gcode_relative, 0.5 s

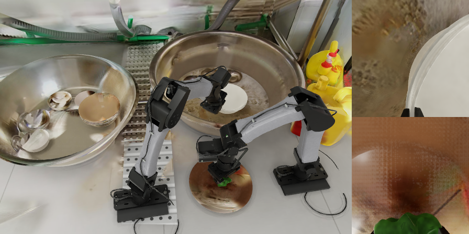R 22 3 41, 0 -2 -100, 45 -89 2, 53. L 338 -60 86, 34 -35 -87, 62 -62 49, 6. Camera -436 254 944, 65 -11 -75, -16 -99 0

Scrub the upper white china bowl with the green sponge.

T1 G91 G1 X-11.1 Y-13.9 Z69.2 A2.4 B-3.6 C-3.0 S49.7
T2 G91 G1 X-2.9 Y4.3 Z41.4 A0.4 B-5.0 C1.8 S0.0
